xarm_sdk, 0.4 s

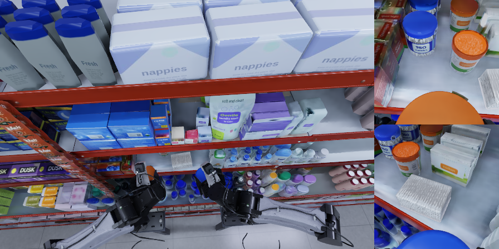R 162 -53 141, 77 44 -46, 49 -87 -2, 70. L 176 182 142, 85 1 -53, 5 -100 6, 68. Camera -84 11 980, 51 -1 -86, -6 -100 -2
right.set_servo_cartesian([161.7, -53.1, 141.3, -177.9, -62.6, 27.5])
right.set_gripper_position(649)
left.set_servo_cartesian([176.0, 182.5, 142.5, 173.5, -57.6, 8.6])
left.set_gripper_position(627)

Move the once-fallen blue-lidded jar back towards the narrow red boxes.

right.set_servo_cartesian([163.5, -58.6, 137.4, -181.2, -62.3, 29.2])
right.set_gripper_position(602)
left.set_servo_cartesian([175.5, 178.6, 139.2, 180.0, -59.9, 0.1])
left.set_gripper_position(588)
